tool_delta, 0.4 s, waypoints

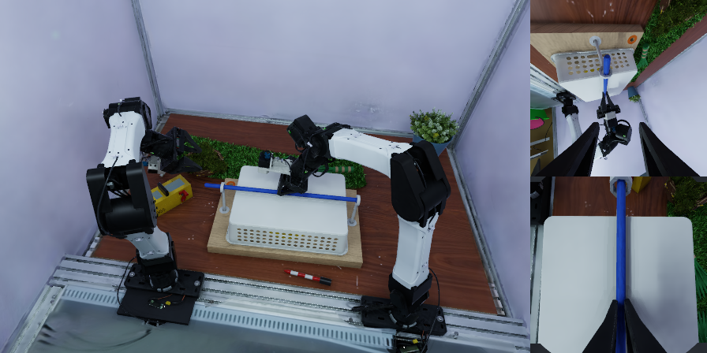R 56 747 694, -48 87 7, 12 -1 99, 12. L -171 643 708, 73 64 26, -9 -28 95, 54. Camera 882, 1 71 71, 100 -1 0

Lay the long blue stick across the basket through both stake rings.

R496496500501501501488 L500499500500500501501
